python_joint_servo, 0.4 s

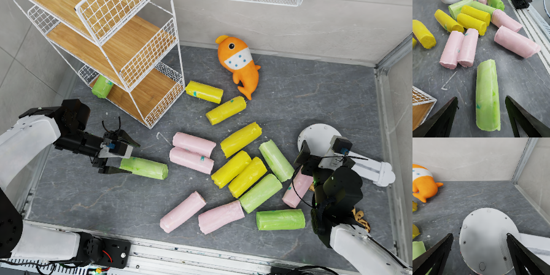R joints 2 87 20 44 7 2, 378 -309 84, 92 -9 -39, -9 -100 1, 88. L joints 12 102 61 -66 46 114, 266 237 83, -4 -75 -66, -100 7 -3, 76. Camera 150 -3 723, 31 5 -95, 15 -99 0
right.servo_j([0.030, 1.514, 0.343, 0.772, 0.125, 0.043])
right.gripper.move(0.088)
left.servo_j([0.209, 1.775, 1.072, -1.150, 0.798, 1.985])
left.gripper.move(0.076)

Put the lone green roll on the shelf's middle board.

left.servo_j([0.214, 1.764, 1.056, -1.174, 0.817, 2.000])
